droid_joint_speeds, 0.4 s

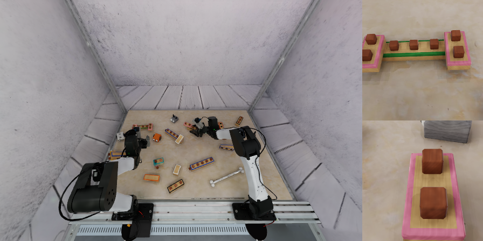R joints 17 141 87 21 -43 -24, 526 -30 21, 39 83 -41, 90 -43 -1, 58. L joints 3 87 26 35 -4 2, 396 337 103, 89 12 -44, 10 -99 -7, 92. Camera -43 62 784, 65 0 -76, 0 -100 0

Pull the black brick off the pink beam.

[0.00, 0.00, 0.00, 0.00, 0.00, 0.00, 0.38, 0.00, 0.00, 0.00, 0.00, 0.00, 0.00, 0.00]
